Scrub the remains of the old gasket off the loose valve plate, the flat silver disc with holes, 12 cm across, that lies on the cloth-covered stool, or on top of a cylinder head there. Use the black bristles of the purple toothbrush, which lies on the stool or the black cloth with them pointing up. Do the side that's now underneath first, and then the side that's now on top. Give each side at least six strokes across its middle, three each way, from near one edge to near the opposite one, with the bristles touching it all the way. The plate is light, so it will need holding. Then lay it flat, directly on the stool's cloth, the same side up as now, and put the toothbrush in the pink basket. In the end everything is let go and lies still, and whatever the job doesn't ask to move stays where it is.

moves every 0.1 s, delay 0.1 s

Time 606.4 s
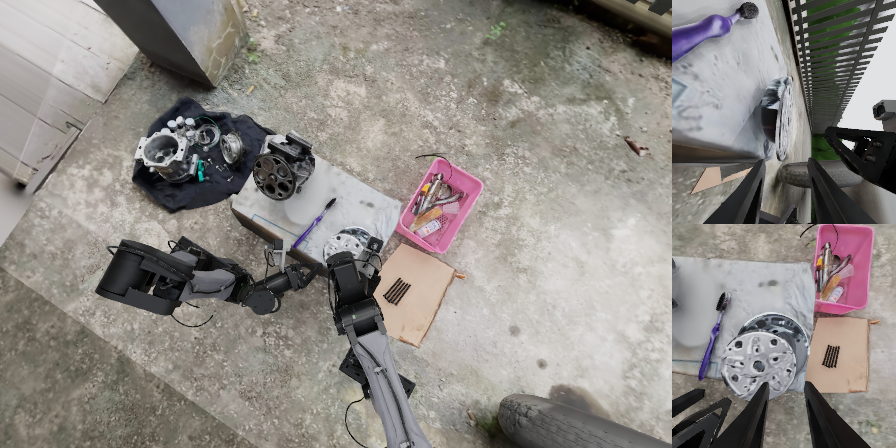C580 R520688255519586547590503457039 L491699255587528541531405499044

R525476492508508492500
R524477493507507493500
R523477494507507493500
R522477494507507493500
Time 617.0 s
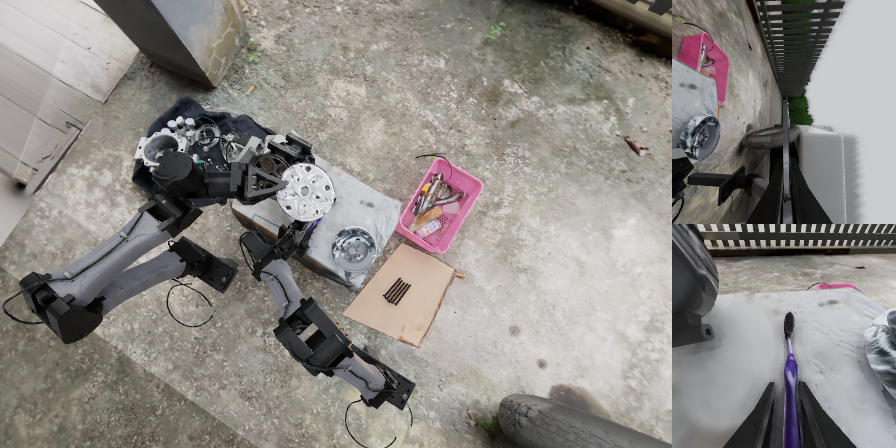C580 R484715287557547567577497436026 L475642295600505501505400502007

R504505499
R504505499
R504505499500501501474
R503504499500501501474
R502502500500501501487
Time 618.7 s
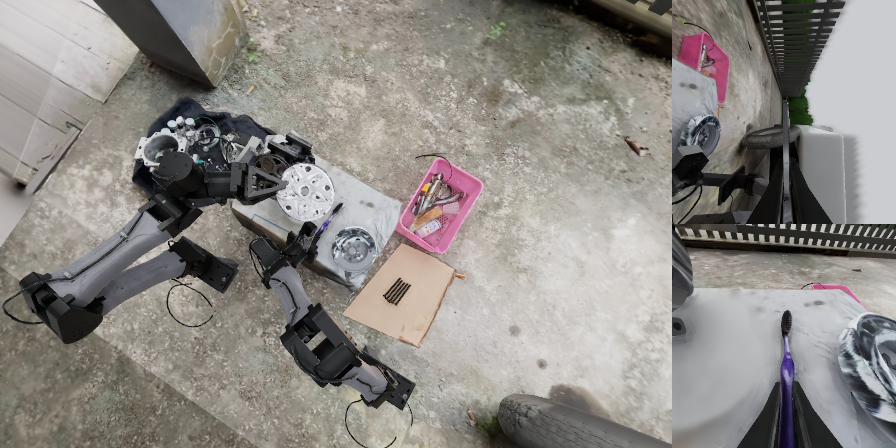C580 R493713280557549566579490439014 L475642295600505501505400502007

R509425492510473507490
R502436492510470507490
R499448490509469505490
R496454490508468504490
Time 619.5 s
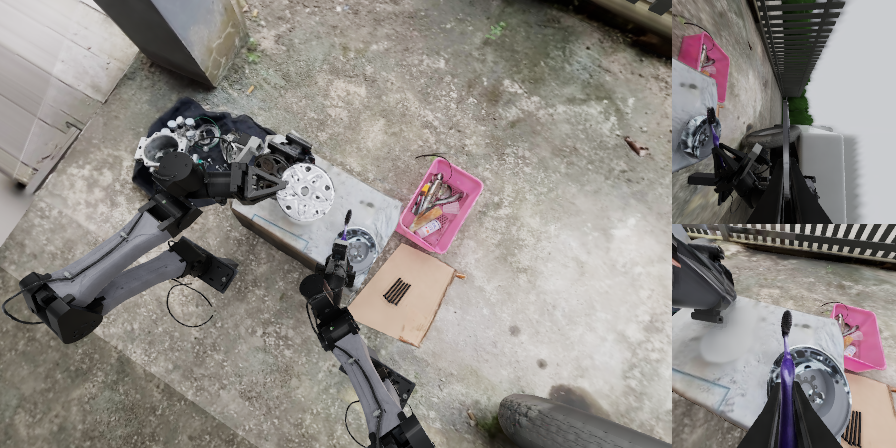C580 R507691266517552584598497482014 L475642295600505501505400502007

R489457490511465505490
R489455490511464505490
R490453489511463504490
R491456485509462503490
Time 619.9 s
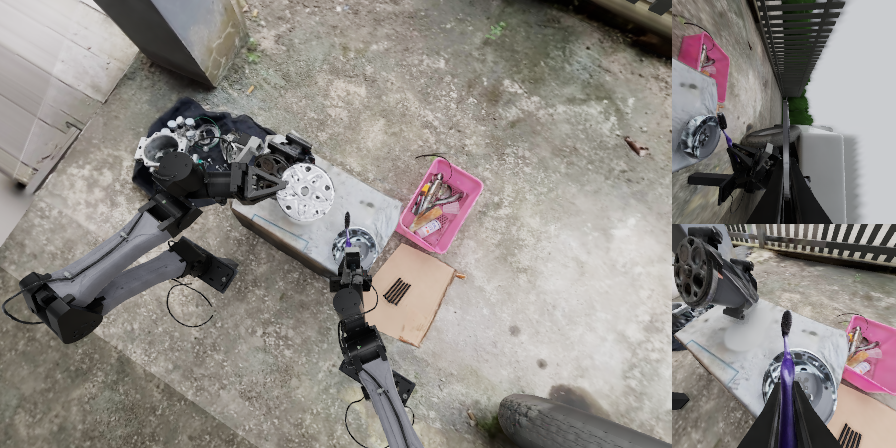C580 R512683262491548587600503509014 L475642295600505501505400502007

R491459483508462502490
R489459483507461502490
R488452486509460502490
R488441489512459503490
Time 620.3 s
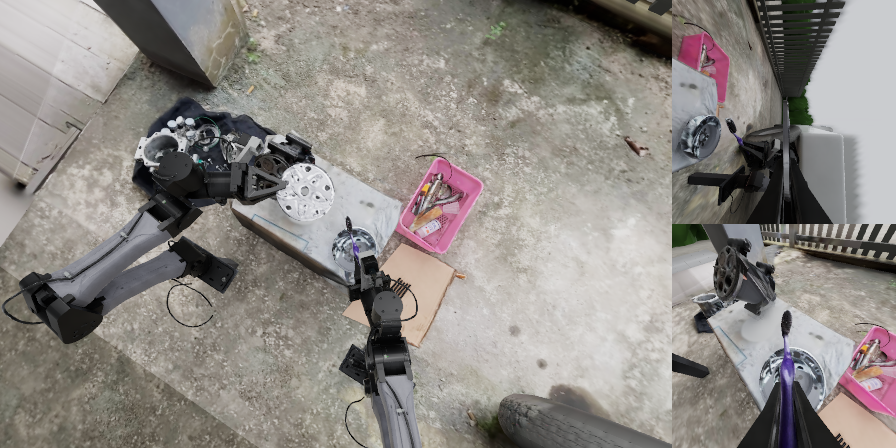C580 R518679259469550581594508532014 L475642295600505501505400502007

R487438491513458503490
R485445490512458503490
R482451490511458503490
R482454489511459503490
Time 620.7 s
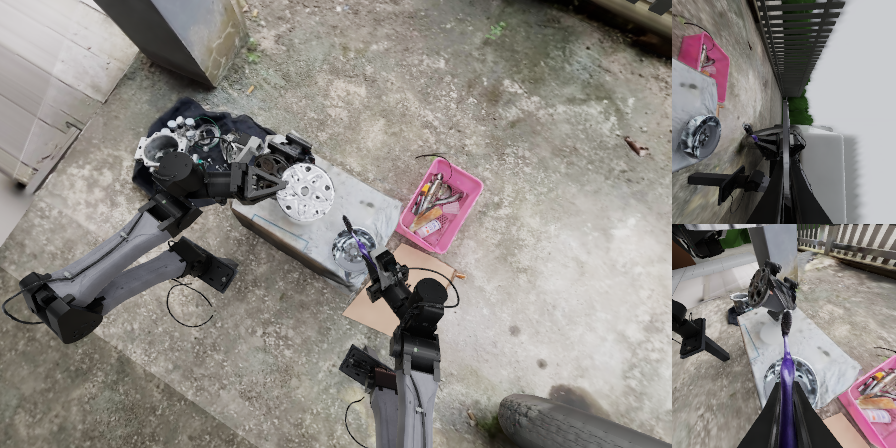C580 R521667261445545570581509558014 L475642295600505501505400502007

R481456490512461503490
R482458489512463504490
R482466486511472505490
R483472484510481505490
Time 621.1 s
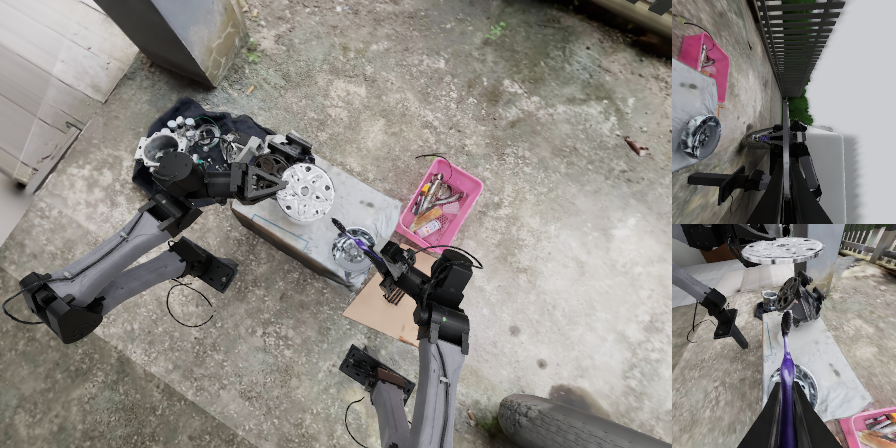C580 R521661263426543552560508580014 L475642295600505501505400502007

R484476483509488505490
R487475489508492505490
R489474492509493504490
R490474494509494504490
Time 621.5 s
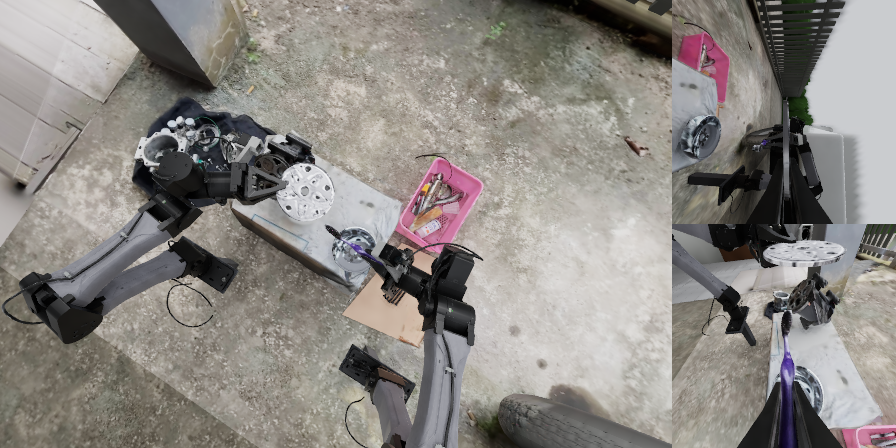C580 R519661260423542547555508583014 L475642295600505501505400502007

R492476495508495504490
R493480496506497503490
R495486497504498502490
R497492498
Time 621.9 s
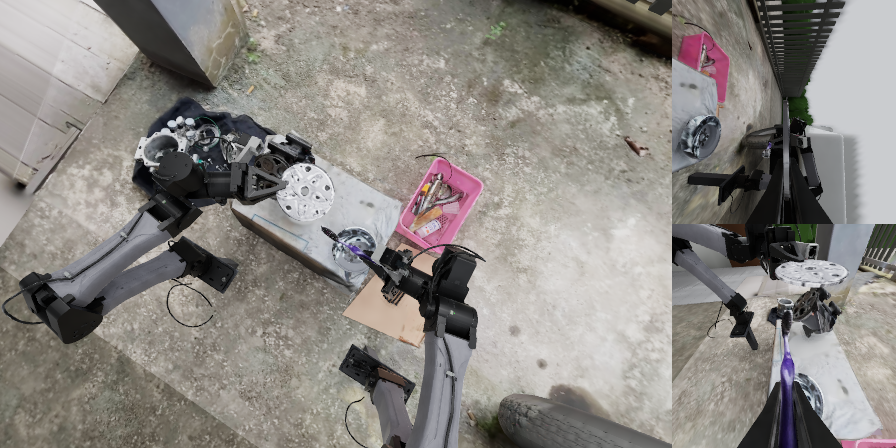C580 R518656259420537547552504586014 L475642295600505501505400502007

R499497500
hold
hold
hold
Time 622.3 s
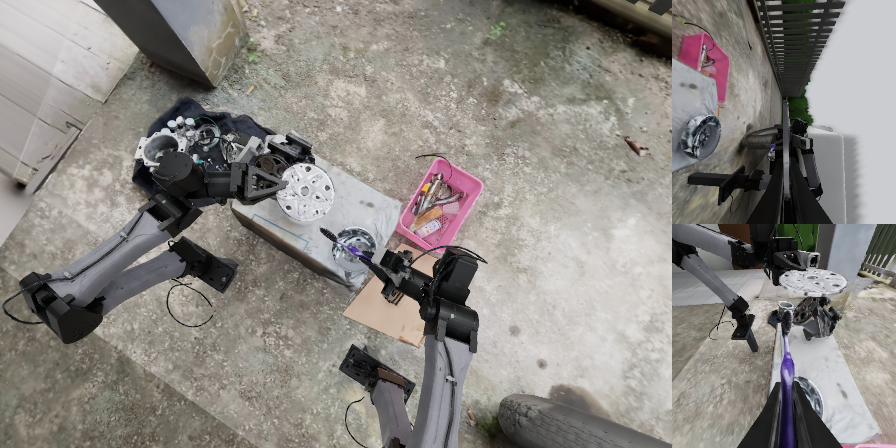C580 R517655259419535547551504586014 L475642295600505501505400502007

R488497508
R476494516
R467490523500502499490
R476492524501504498490
R488484524501507498490
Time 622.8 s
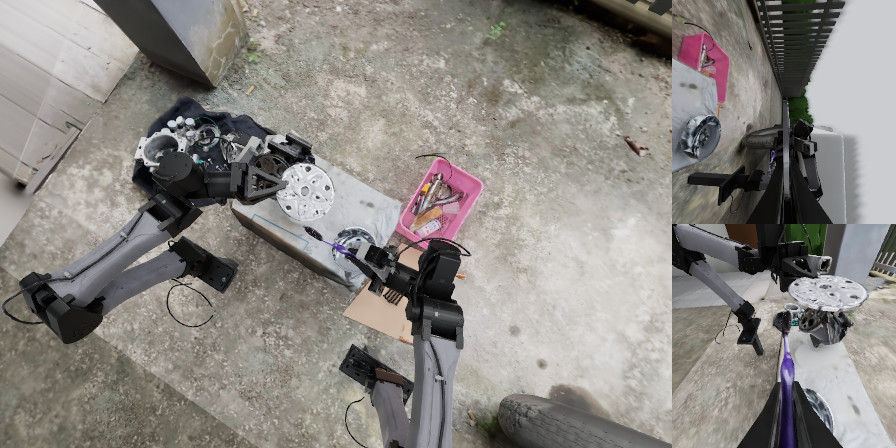C580 R508652261416535542547506588014 L475642295600505501505400502007

R494475522501507498490
R500477528502507497490
R502487534502505498490
R506495545502504499490 L501503499
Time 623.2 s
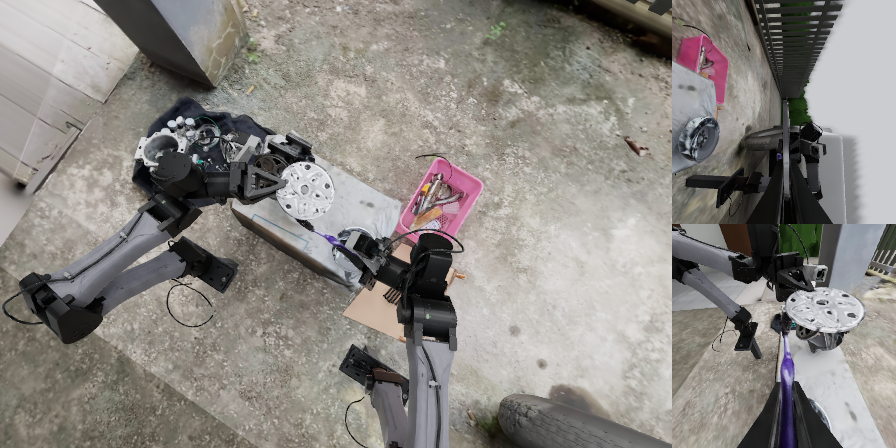C580 R504647265418537544550507586014 L475641296600504504504400502007

R509497555503503499490 L501504497500503502495
R511497555504504499490 L501503493500505502495
R515497560506506497490 L503503487500508501495
R519497565509508495490 L504503480499511501495
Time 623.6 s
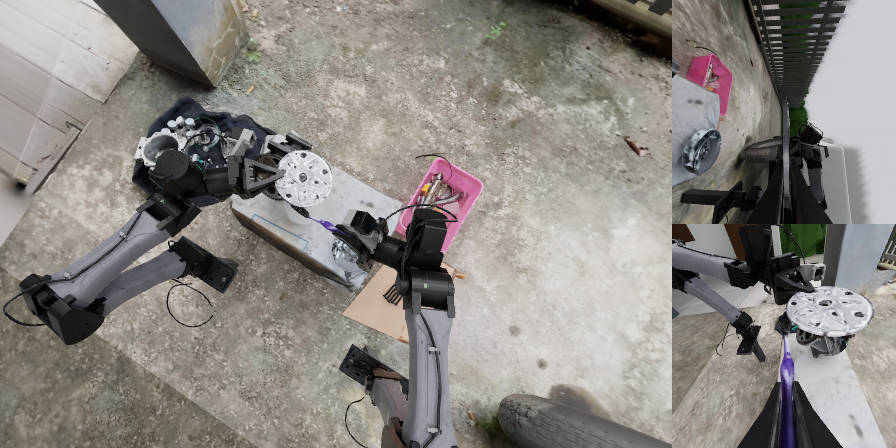C580 R502647273415536538545514588014 L474641302599505514504400502007

R522496567510509494490 L505503477499514501495
R518497556509507497490 L502503488499507501495
R513497546507505498490 L501503497
R509497524506504499490 L501503501
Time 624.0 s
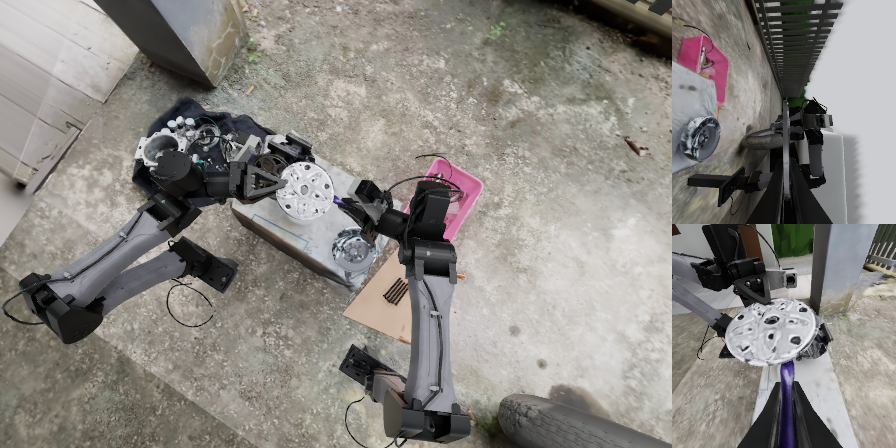C580 R506647289418538543550510586014 L475641295600505501505400501007

R506497504506503499490 L500503503
R503497483506502499490 L500502503
R501496469506502499490 L500502503
R500493463506502499490 L500499503
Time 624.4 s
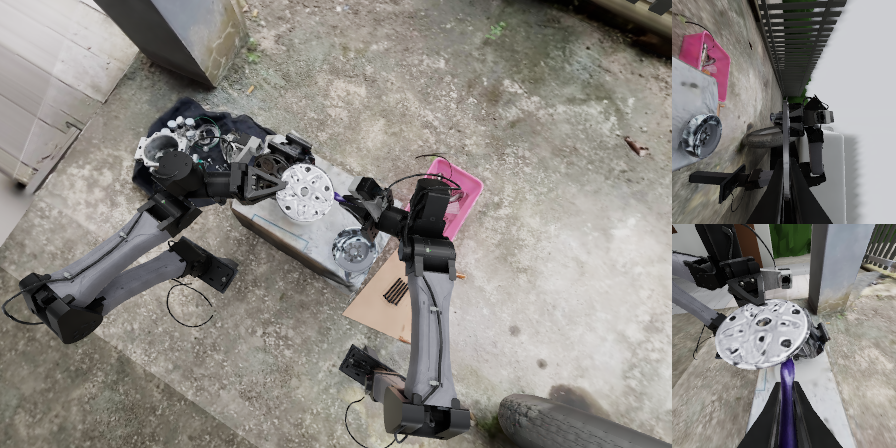C580 R506648287419538544550510586014 L475642295600506500506400502007

R500492462506502499490 L500498503
R499493463506502500490 L500499504
R499493463506501500490 L500499503
R498494467506501500490 L500499503
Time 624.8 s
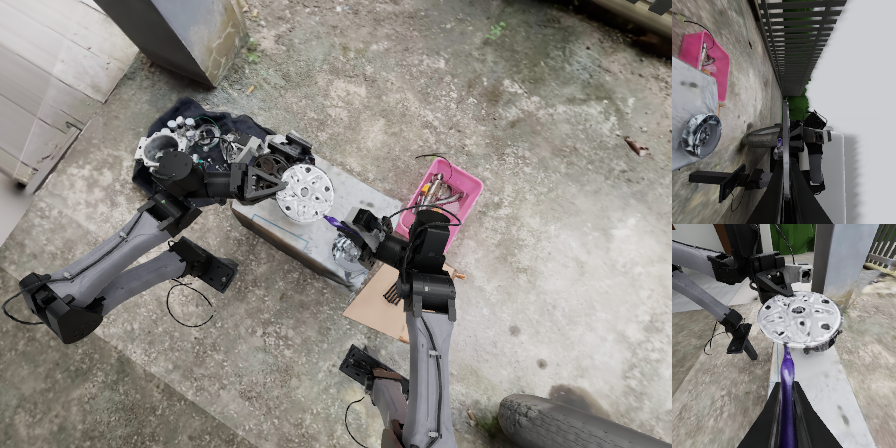C580 R505647271420539545552508585014 L475642295600506500506400502007

R498495470505501501490 L500500503
R500495492505500501490 L500500503
R503496513504500502490 L500500502
R505497535504500502490 L500501502
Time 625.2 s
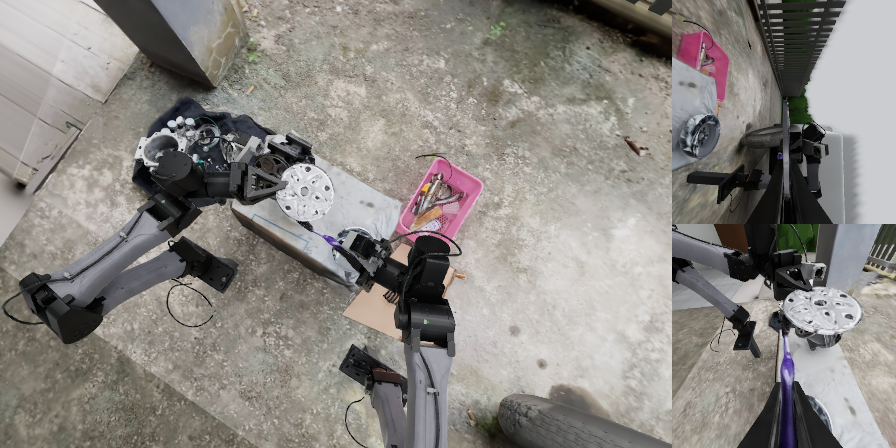C580 R504647264420539546552507585014 L475641295600505501505400503007

R507497548504500502490
R509496554505500501490
R509496554506501500490
R509496554506501500490
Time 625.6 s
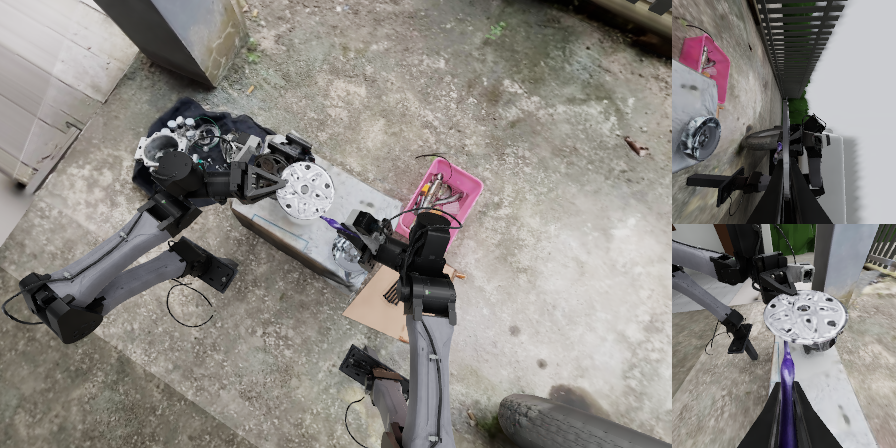C580 R505647275419539545552509585014 L475642296600505502505400502007

R508496553506501500490
R508496550506501500490
R507496546505500501490
R504496521505500501490
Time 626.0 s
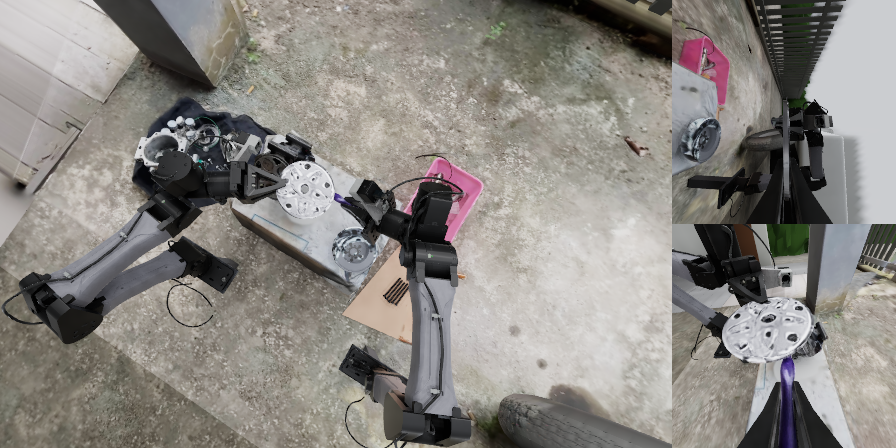C580 R508647289420539546552508585014 L475641296600505503505400501007

R500497498504500501490 L500502499
R498497476504500501490 L500502499
R496496464504500501490
R497492461506501500490 L500498498
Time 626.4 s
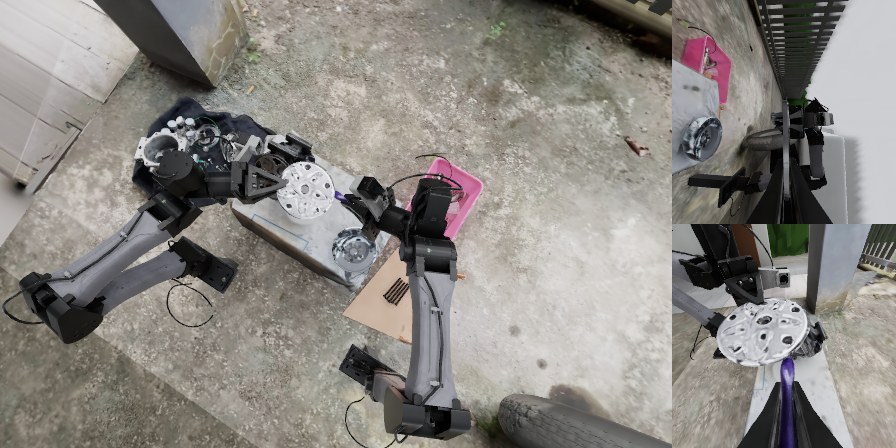C580 R507648286419539545552509585014 L475642296600506502506400502007

R497492461506501500490 L500498499
R497492461506501500490
R497493463506500501490
R497494466506500501490
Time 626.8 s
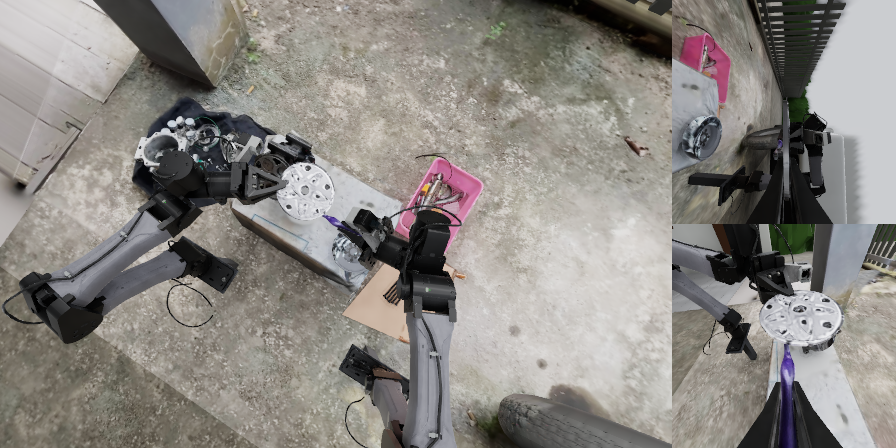C580 R505647271420540546552508585014 L475642296600506501506400502007

R497494469505500501490
R500495492505500501490
R502496513504500502490
R504496534504499502490
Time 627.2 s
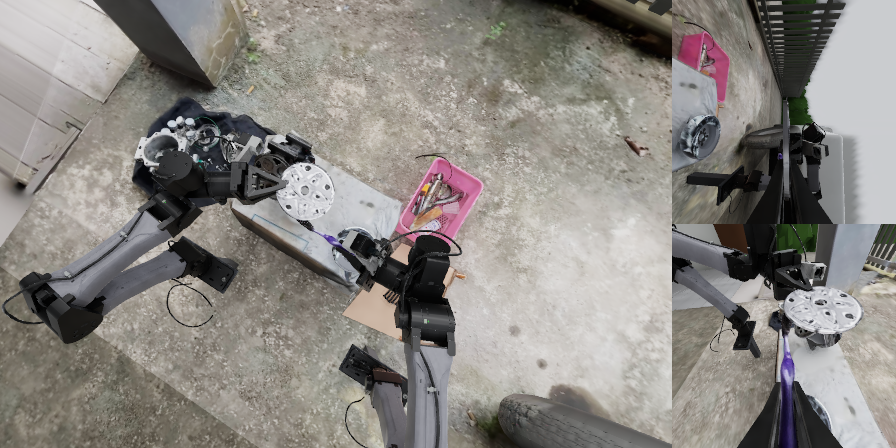C580 R504647264421540546553507585014 L475642295600505501505400503007

R507496548504500502490
R508496554505500501490
R508496554506500500490
R508495554506500500490
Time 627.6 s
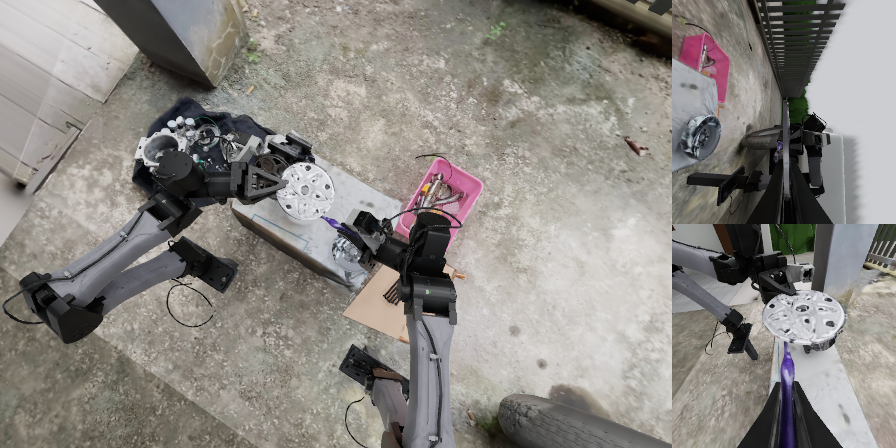C580 R506647277420539545552509585014 L475642296600505502505400502007

R508495553506500500490
R507496548506500500490
R506496543506500501490
R503496519505500501490
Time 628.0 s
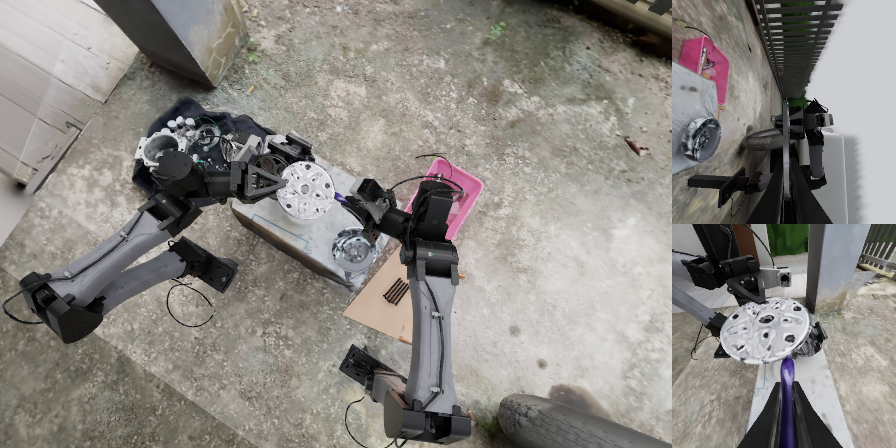C580 R508647291420539546552508585014 L475641296600505502505400501007

R500496498505500501490
R497496478505500501490
R496495464505500501490
R496492460506501500490
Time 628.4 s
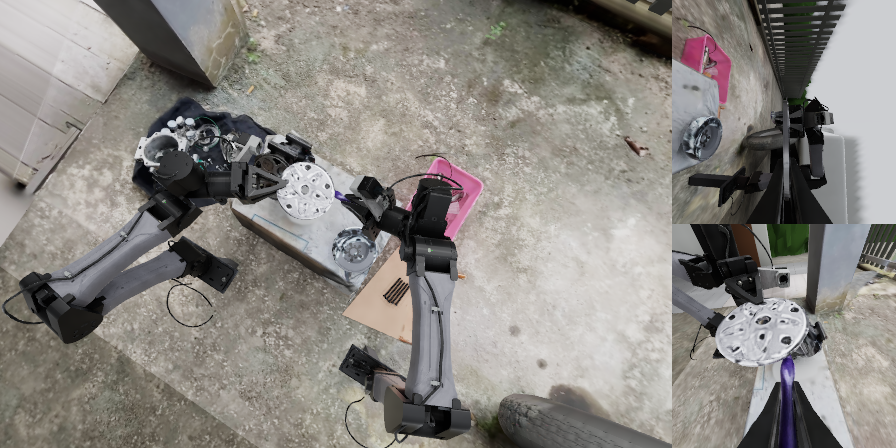C580 R507648285419539545552509585014 L475642296600506502506400502007

R496491461506501500490 L500497499
R496492462506500500490 L500498500
R496493463506500501490 L500498500
R496493466506500501490
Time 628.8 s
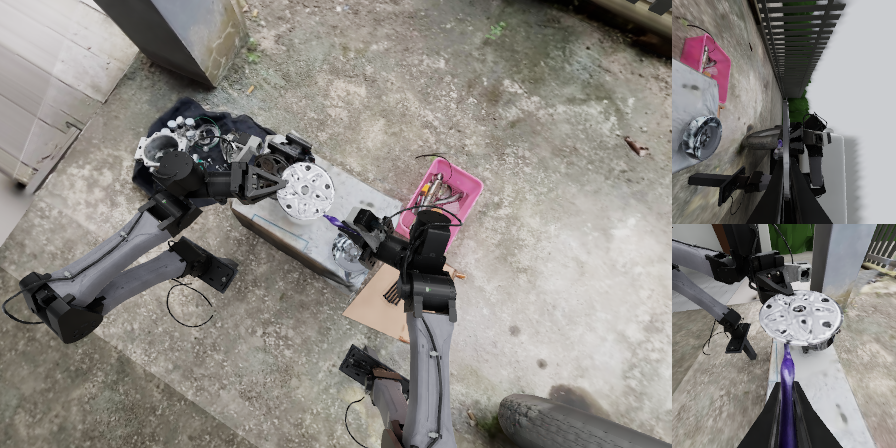C580 R505647271420540546552508585014 L475642296600506502506400502007

R497494468505500501490
R500494492505500501490
R502495513504499502490
R504496533504499502490
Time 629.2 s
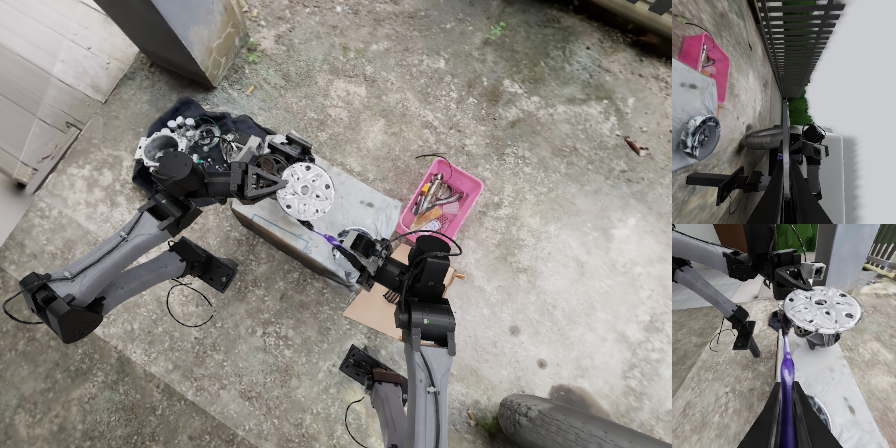C580 R505647264421540546553507585014 L475642296600505502505400503007

R506496547504499502490
R507496553505500501490
R508496554506500501490
R508495554507500500490
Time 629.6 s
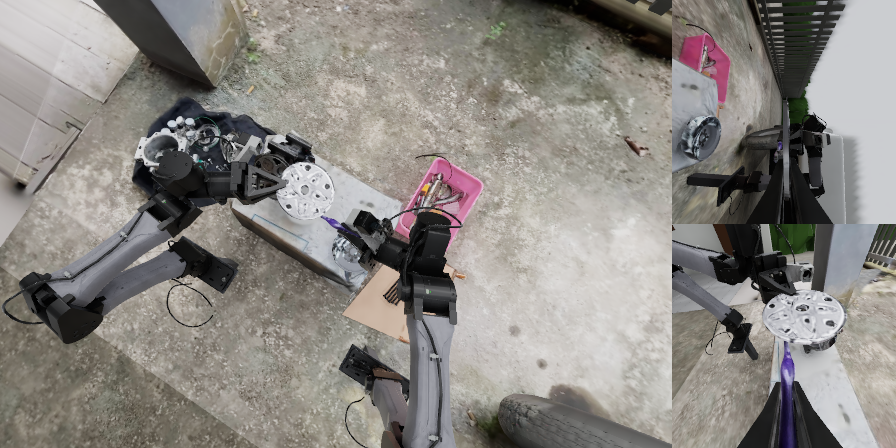C580 R506647277420539545552509585014 L475642296600506502506400502007

R508495553507500500490
R507495549507500500490
R506495544506500501490
R503496521506500501490
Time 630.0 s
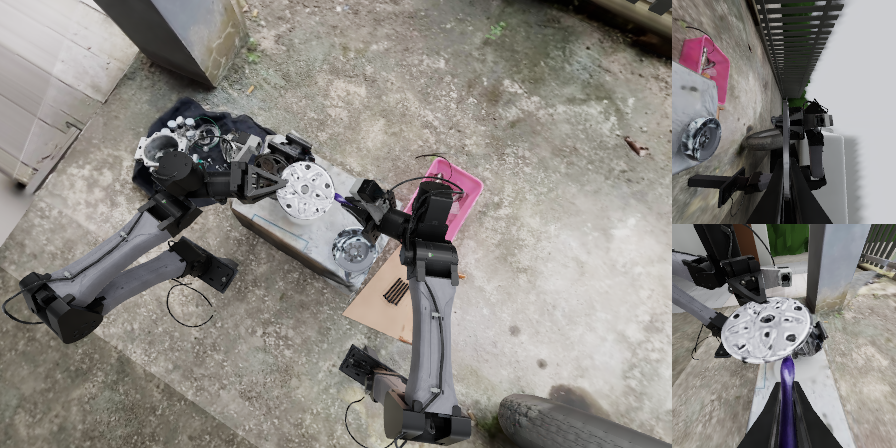C580 R508647289420539545552508585014 L475641296600505502505400501007

R500496500505500501490
R497496479505500501490
R496495465505500501490
R496492463505501500490
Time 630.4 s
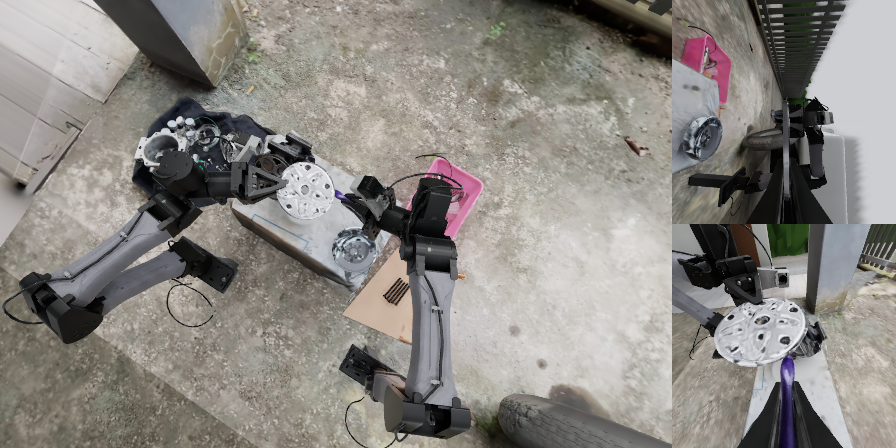C580 R507649286419539545552509585014 L475642296600506502506400502007

R497491464506501500490 L500497499
R496492464506500500490 L500498500
R496493465506500501490
R497493469506500501490
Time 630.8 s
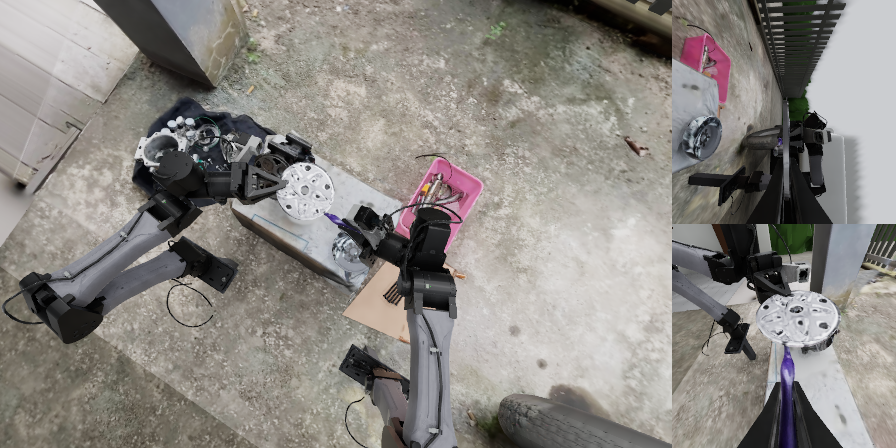C580 R506648273420540546552508585014 L475642296600506502506400502007

R497494472505500501490
R501509482505500501490
R504523490504500502490
R506528498504500501490
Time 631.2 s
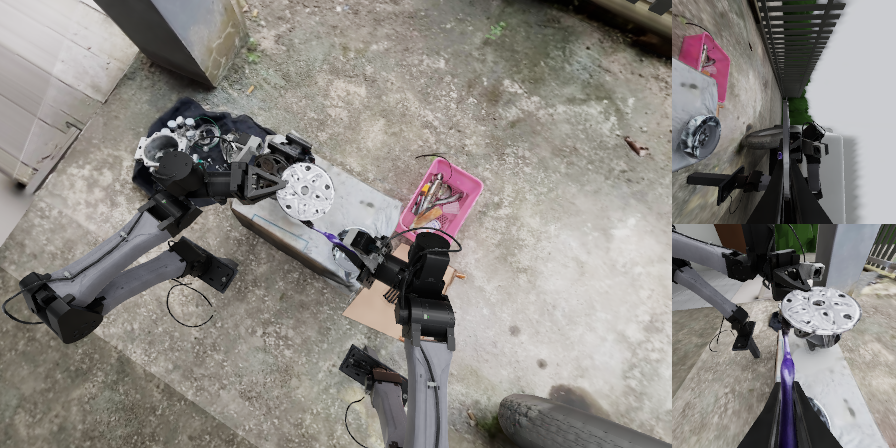C580 R504649264420538546552507585014 L475642295600506501506400503007

R514522500504500500490
R520510499505500499490
R522505497505500499490
R518507493
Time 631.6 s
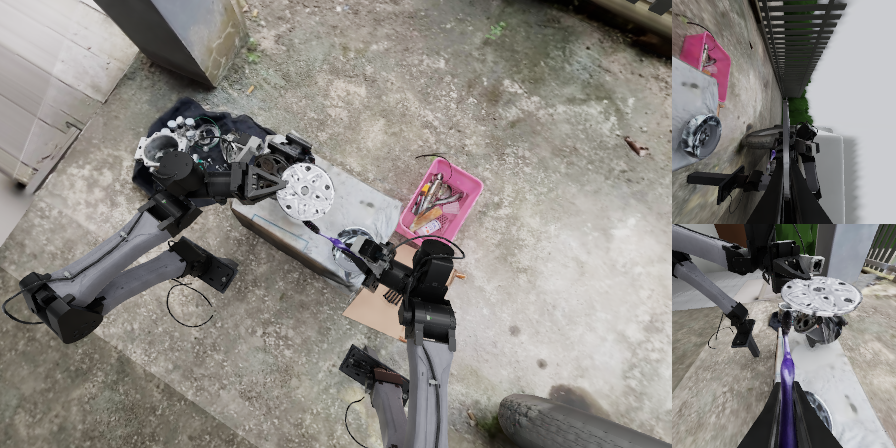C580 R510652263420536548553506585014 L475642295600506501506400503007

R513507492
R511506493
R510505495
R510503496
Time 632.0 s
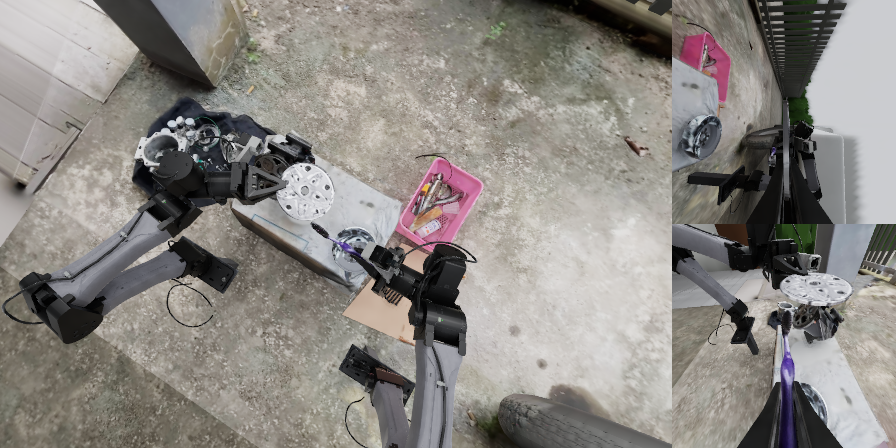C580 R513653260420536547552505585014 L475642295600506501506400503007

R510503497
R510503497
R508505498
R505505500
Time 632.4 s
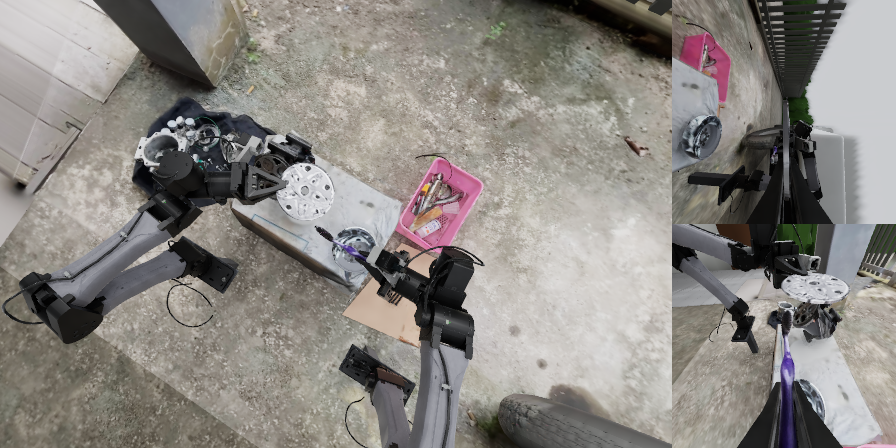C580 R516653259420536548552504585014 L475642295600506501506400503007

R503506502
R503506503
R503506503
R504506503
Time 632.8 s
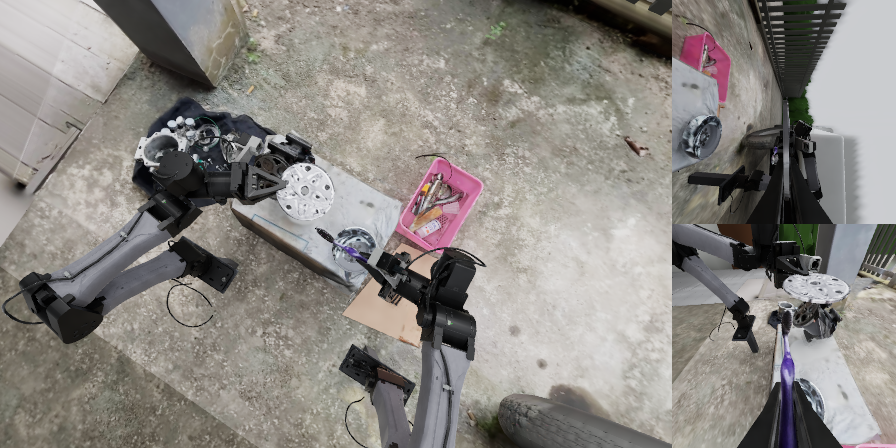C580 R516653258420536547552503586014 L475642295600506501506400503007

R503505503
R503504503
R501502501
hold
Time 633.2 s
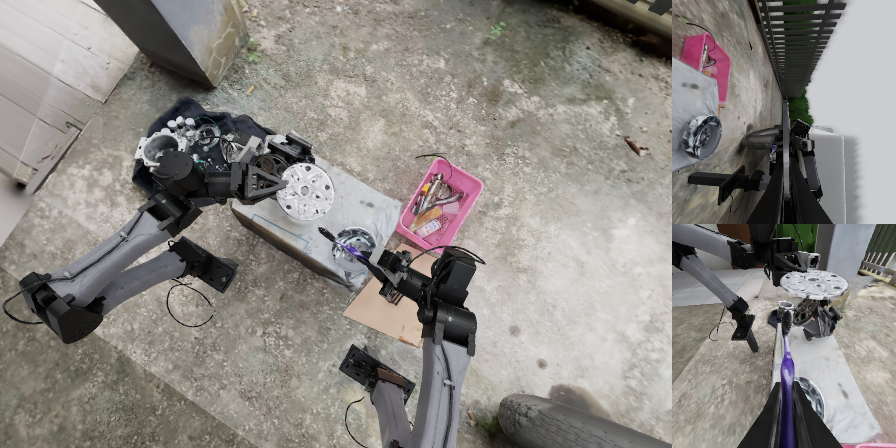C580 R516654259420536547552504585014 L475642295600506501506400503007

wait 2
L500499500523501500495
L500500500545503501495
L500500500564504501495
L500500500573504501495
